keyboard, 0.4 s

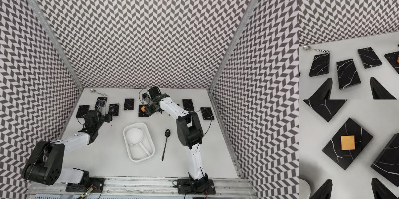R -1 805 561, -29 90 32, 75 1 66, 63. L -285 742 522, 17 32 93, 98 6 -19, 64. Camera 890, -1 78 63, 100 1 0

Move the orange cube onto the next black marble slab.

R> d46 r20 s21 i3 e9 j2 L> d47 f2 w15 k8 e7 j3 x1
